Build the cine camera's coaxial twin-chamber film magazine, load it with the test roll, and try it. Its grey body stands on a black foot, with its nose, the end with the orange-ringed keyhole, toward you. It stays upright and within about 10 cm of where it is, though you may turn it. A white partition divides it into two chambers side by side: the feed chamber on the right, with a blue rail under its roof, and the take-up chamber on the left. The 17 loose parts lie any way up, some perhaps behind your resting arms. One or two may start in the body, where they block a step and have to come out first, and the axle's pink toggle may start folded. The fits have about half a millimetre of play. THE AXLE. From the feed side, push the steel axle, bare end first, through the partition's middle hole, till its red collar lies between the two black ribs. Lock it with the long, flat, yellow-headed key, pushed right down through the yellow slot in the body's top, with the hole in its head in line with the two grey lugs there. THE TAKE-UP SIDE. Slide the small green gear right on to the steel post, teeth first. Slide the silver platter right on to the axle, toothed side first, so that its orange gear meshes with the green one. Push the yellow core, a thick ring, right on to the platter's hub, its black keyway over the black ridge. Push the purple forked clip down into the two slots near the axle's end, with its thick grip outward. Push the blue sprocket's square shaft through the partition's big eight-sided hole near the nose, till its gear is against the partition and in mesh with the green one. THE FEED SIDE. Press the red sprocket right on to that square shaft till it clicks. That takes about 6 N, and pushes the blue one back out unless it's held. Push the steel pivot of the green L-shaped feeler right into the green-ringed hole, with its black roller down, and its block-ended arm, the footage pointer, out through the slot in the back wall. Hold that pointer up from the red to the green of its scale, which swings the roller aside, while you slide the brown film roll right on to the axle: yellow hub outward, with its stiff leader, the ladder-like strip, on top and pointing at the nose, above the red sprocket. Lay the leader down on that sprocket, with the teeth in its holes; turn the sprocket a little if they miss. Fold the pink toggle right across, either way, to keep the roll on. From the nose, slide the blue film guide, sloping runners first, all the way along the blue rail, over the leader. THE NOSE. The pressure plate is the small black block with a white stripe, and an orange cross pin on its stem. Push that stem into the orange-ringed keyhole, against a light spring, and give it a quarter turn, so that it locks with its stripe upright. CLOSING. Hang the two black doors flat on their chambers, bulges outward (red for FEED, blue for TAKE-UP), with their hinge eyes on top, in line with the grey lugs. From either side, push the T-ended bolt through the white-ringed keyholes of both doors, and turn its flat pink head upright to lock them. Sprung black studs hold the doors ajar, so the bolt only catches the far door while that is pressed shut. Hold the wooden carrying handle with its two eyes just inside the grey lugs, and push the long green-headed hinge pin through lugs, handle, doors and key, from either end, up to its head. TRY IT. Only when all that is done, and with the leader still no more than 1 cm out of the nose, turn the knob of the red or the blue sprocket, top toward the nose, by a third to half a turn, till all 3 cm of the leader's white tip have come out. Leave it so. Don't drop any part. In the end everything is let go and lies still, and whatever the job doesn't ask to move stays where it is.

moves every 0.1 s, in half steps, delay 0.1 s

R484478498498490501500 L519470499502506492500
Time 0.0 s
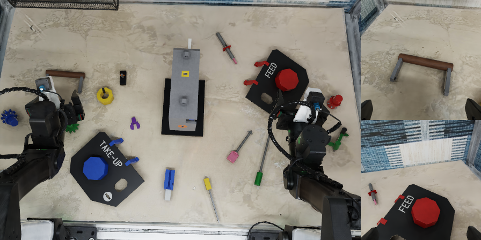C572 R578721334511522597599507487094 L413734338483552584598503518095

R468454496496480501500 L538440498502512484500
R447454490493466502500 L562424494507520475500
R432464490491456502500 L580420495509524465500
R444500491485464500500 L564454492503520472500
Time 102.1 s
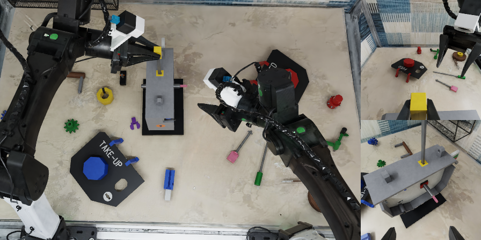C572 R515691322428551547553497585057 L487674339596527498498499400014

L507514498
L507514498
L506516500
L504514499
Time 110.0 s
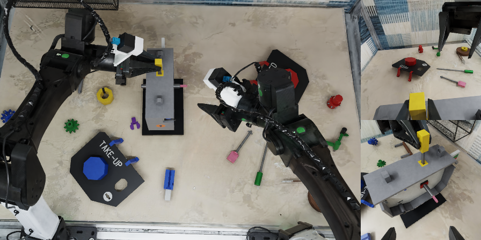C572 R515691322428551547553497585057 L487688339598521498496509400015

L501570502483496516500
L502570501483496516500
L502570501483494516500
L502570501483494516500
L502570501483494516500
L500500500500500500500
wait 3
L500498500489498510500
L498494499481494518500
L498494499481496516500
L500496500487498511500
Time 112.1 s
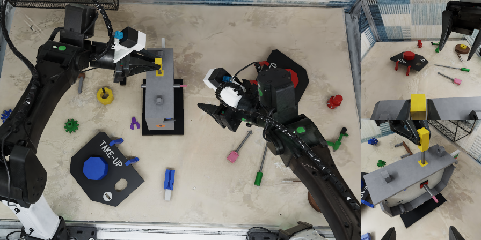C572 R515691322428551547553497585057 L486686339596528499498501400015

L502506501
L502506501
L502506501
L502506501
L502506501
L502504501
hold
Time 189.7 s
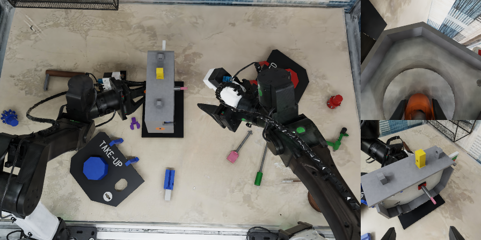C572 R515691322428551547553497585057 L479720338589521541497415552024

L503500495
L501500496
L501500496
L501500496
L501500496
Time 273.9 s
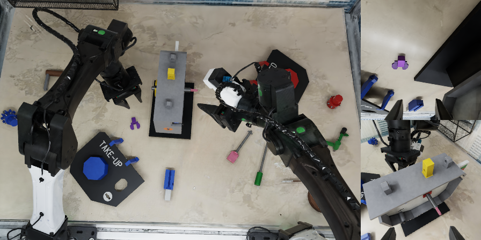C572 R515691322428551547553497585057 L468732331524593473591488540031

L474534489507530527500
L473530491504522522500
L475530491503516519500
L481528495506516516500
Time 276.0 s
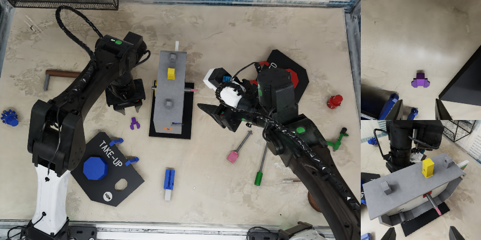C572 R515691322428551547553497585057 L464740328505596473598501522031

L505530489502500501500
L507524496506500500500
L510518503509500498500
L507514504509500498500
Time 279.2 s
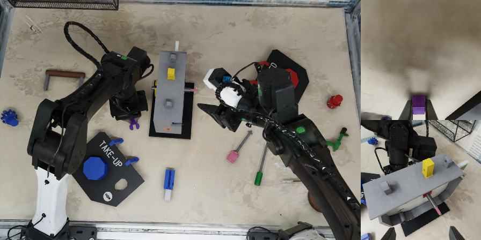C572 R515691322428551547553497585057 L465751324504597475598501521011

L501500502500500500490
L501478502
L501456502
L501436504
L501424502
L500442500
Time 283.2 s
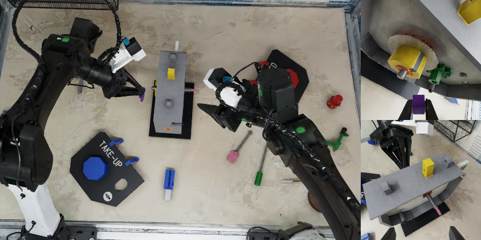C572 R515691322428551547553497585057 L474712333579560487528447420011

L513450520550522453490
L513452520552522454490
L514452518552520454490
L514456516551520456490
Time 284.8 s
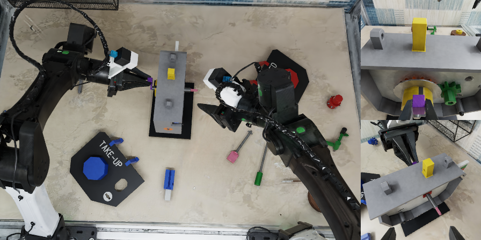C572 R515691322428551547553497585057 L479709337595530493494497400011

L508514500504506485490
L508510502504506486490
L506512500501506488490
L506510500499506487490
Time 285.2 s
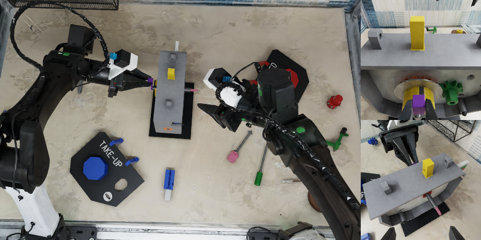C572 R515691322428551547553497585057 L479709337596529494494499400011

L506510500499506487490
L506510500499504489490
L504506499500502494490
hold
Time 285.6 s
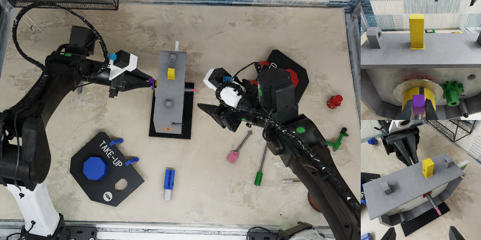C572 R515691322428551547553497585057 L480710337597525492492499400011

hold
hold
hold
hold
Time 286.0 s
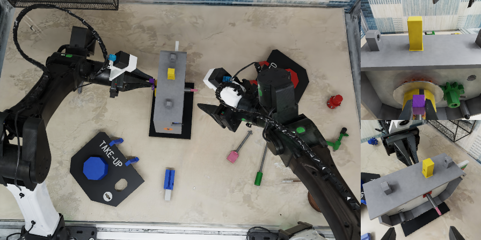C572 R515691322428551547553497585057 L480710337597523492491500400011

hold
hold
hold
hold
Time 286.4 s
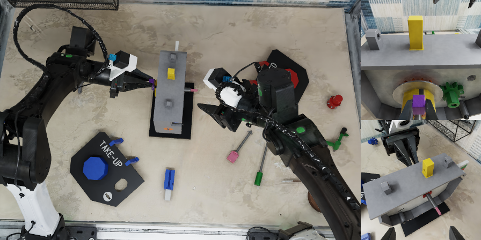C572 R515691322428551547553497585057 L480710337597523492491499400011

L495506503
L493510504
L493512504
L492516506502500499490
L492516508
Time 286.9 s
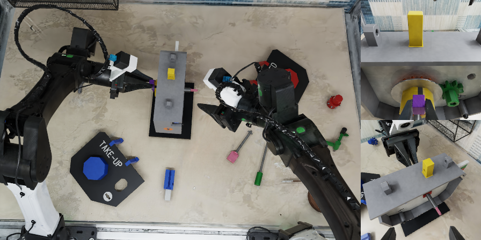C572 R515691322428551547553497585057 L480712337597524491491498400011

L492510506
L492508506
L495506505
L495502505
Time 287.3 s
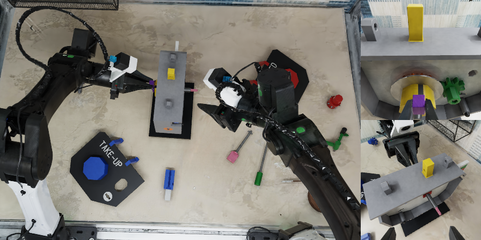C572 R515691322428551547553497585057 L480713337597523490491498400011

L495500505
L495502505
L495502505
L495500505
L495500505
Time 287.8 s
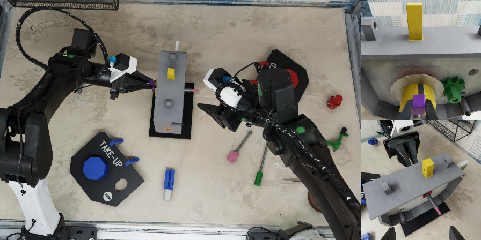C572 R515691322428551547553497585057 L480713338597523491491500400011

L497498503
hold
hold
hold
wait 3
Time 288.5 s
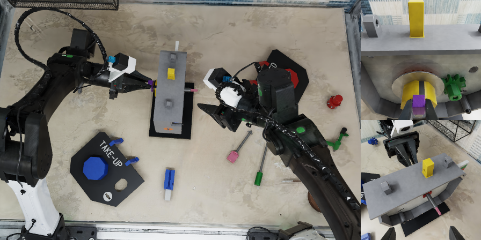C572 R515691322428551547553497585057 L479713338597523491491499400011

hold
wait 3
L504500499
L507502498501502498490
L507502498
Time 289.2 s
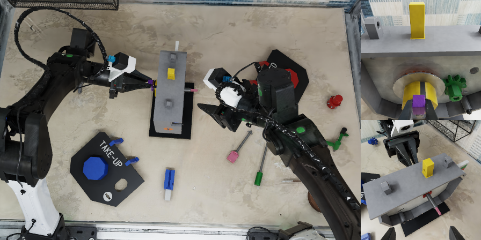C572 R515691322428551547553497585057 L479713338597523491491500400011

L507502498
L505502497
L505500497
L505506497
L505512497
L503514497
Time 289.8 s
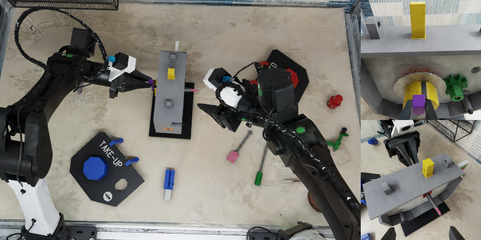C572 R515691322428551547553497585057 L479713339597523491491501400011

L503520495
L503526495
L503528495
L502528494
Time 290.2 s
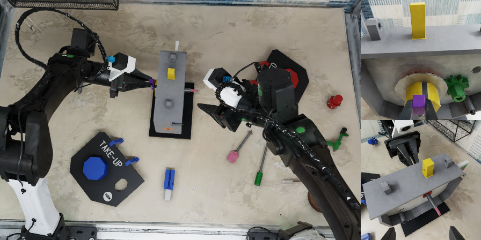C572 R515691322428551547553497585057 L480713339597520491490502401011

L502528494497498505490
L502528494497498505490
L502528494496498507490
L501526496498498508490
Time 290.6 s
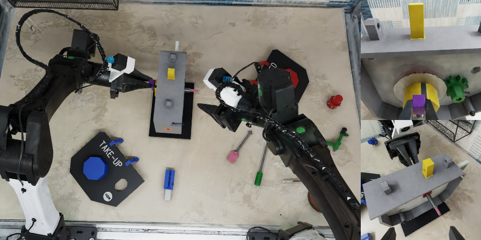C572 R515691322428551547553497585057 L480714338598519490490502401011

L501524498498498508490
L500516500498498506490
L500514500498498506490
L498506499
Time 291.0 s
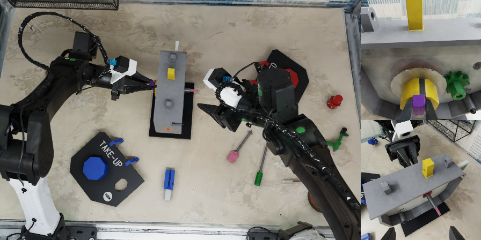C572 R515691322428551547553497585057 L480716338597522491490501400011

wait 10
L502498501
L500500500
L500502500
L500504500
L502506501
L502508501
L500508500
L500508500
L500508500
L501508498
L500508500
L500508500
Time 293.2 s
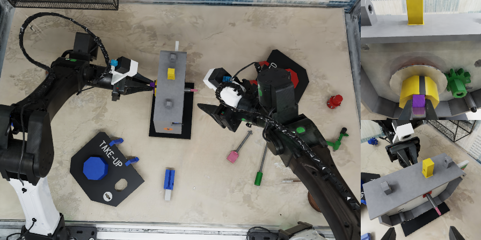C572 R515691322428551547553497585057 L480717338597522491491501400011

L500506500
L500506500
L500506500
L500506500
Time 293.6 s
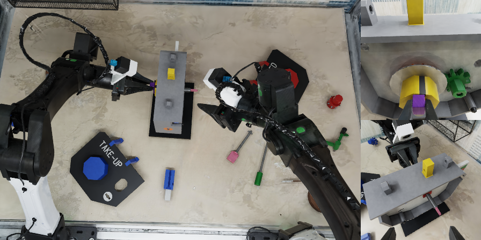C572 R515691322428551547553497585057 L480717338597521491490501400011

L500506500
L500506500
L500506500
L500506500
L498506501
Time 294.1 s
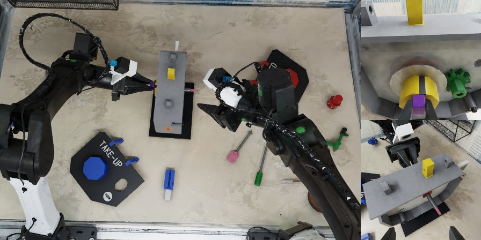C572 R515691322428551547553497585057 L480717338597521491490501400011

L498506501499498504540
L500506500497498503540
L500502500498500501533
L501484502503502497505
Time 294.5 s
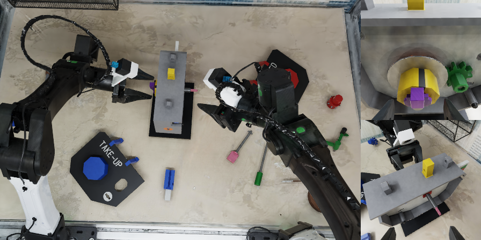C572 R515691322428551547553497585057 L480721337597524491492498400052

L501476502505502495500
L503474505506502493500
L503476505506502493500
L501478504505502495500
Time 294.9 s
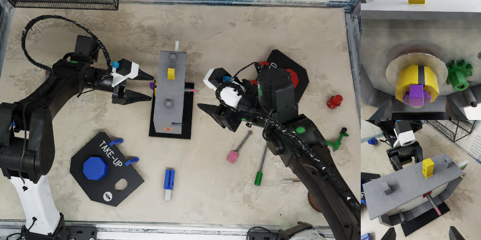C572 R515691322428551547553497585057 L480720338597524491491498400053

L502480501505502495500
L501486498
L488488499
L477488502501500498500
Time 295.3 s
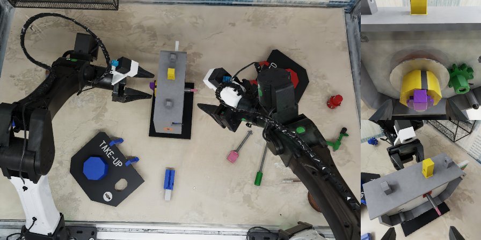C572 R515691322428551547553497585057 L480719338597523491491500400053

L479490503
L473498501
L474506497
L476508498
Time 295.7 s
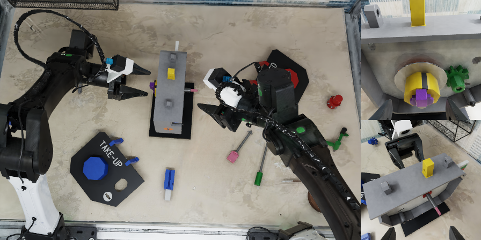C572 R515691322428551547553497585057 L477715339597522491490503401053

L475512500
L476514498494498500500
L478514498494498500500
L480512497494500500500
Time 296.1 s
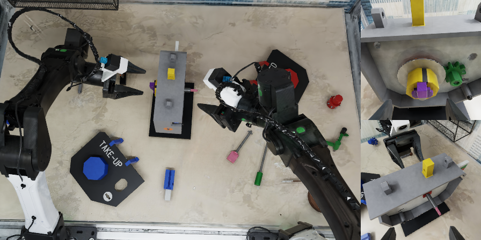C572 R515691322428551547553497585057 L474715339597522492491504400053

L486510498494500500500
L490512497492500500500
L493514496492500500500
L494514498492498500500
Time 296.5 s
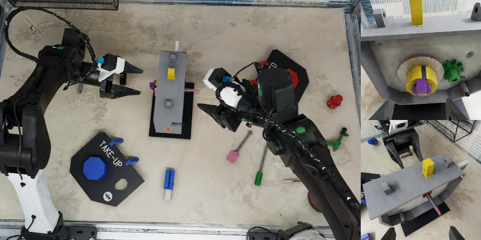C572 R515691322428551547553497585057 L473714339597522491490504401053

L494514500494498500500
L494514500494498500500
L494514500494498500500
L496514499494500500500
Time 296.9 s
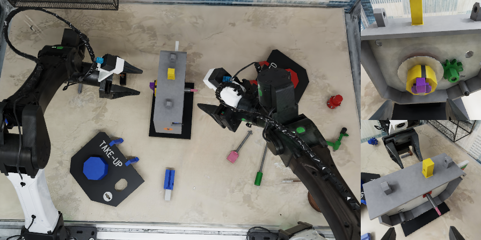C572 R515691322428551547553497585057 L472715339597522492491504400053

L499510498
L501504496
hold
L500494500
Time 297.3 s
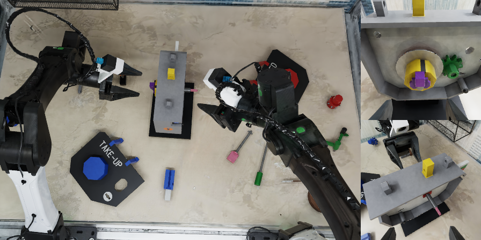C572 R515691322428551547553497585057 L472717339597522491491500400053

L500494500
L502494501
L501494502
L501494502
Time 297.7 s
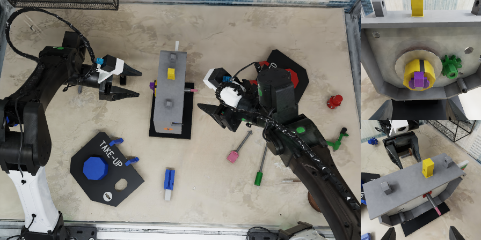C572 R515691322428551547553497585057 L472717339597522491491500400053

L501496502
hold
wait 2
L488508499491492512500
L474518497481486524500
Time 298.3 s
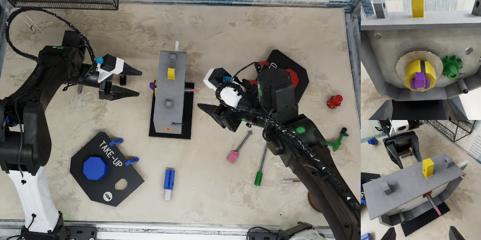C572 R515691322428551547553497585057 L472717339597522491491500400053

L460526494474480535500
L452528495470476542500
L447530496470472544500
L445534496467468545500
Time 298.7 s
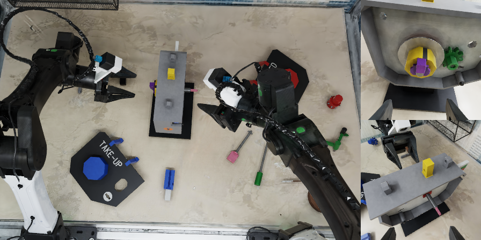C572 R515691322428551547553497585057 L467719339594534496501486401053

L442538493467466545500
L439538494469464546500
L436536497470462544500
L436536497470460542500
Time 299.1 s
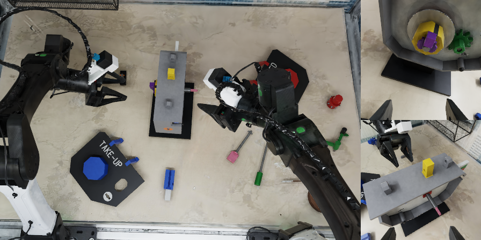C572 R515691322428551547553497585057 L459723337586551503519472406053

L432534498473456540500
L431534496473454540500
L428530497475452539500
L428526499478452537500
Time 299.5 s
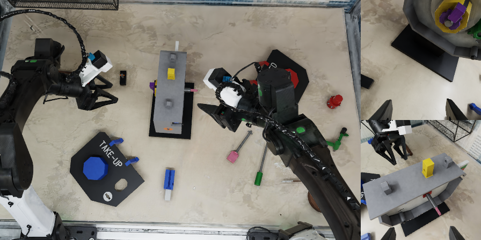C572 R515691322428551547553497585057 L451727336576565510541464416053

L426526497478450536500
L424526496480448536500
L422524496482448537500
L420522497482446535500
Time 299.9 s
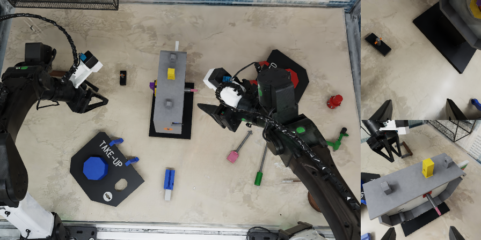C572 R515691322428551547553497585057 L443730335563576516563462432053

L420518497485444533500
L419518495487444532500
L417516492487442532500
L415514494489442532500
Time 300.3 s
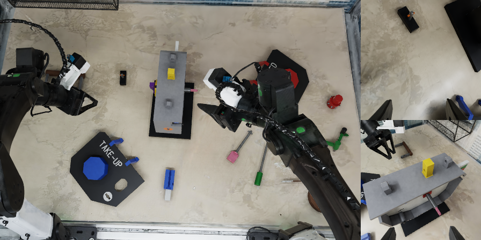C572 R515691322428551547553497585057 L434732333549584522581466452053

L415512494492440531500
L413512491494440529500
L414508489496438530500
L412506489496438530500
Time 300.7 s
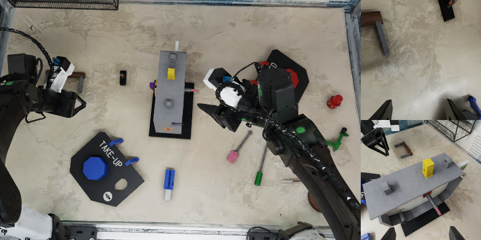C572 R515691322428551547553497585057 L424733331533590527593473477053

L412502489499438529500
L412502487500436529500
L412500483503436528489
L412498483505436528489
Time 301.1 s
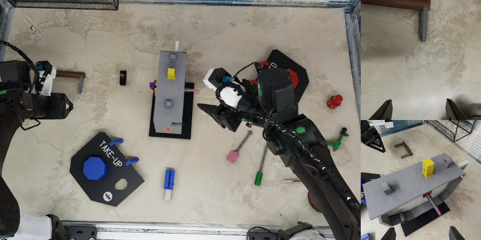C572 R515691322428551547553497585057 L415734328516594531598482503049

L412494483507436527493
L412492483507436527500
L412492481509436527500
L411492478509434527500
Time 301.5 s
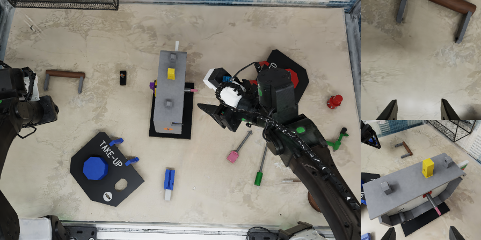C572 R515691322428551547553497585057 L406734325501594534595489528043

L412490474511434528500
L412488472513434528500
L416486473515438529500
L422486475516442527500
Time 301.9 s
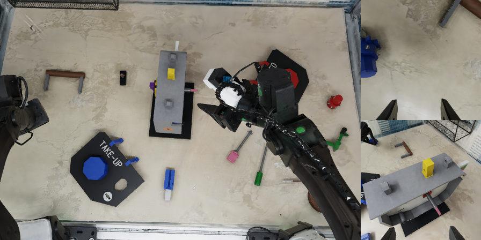C572 R515691322428551547553497585057 L397733321484593534585496552043

L429488479514450524500
L436492485513458522500
L442496491511466520500
L450500495509472519500
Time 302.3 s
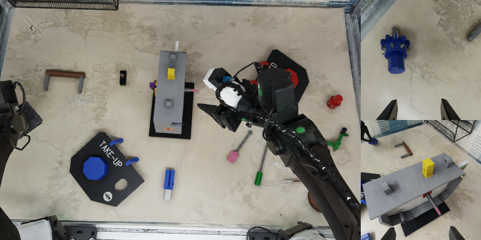C572 R515691322428551547553497585057 L391734319474591533575497566043

L453502496509476519500
L456504494508476517500
L455506492506476516500
L456506492506478516500
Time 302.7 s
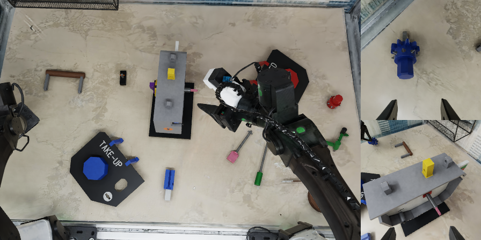C572 R515691322428551547553497585057 L388734319470589534570497571043

L464506495504482516500
L469506494502486515500
L473504493501488513500
L473502493501488513500
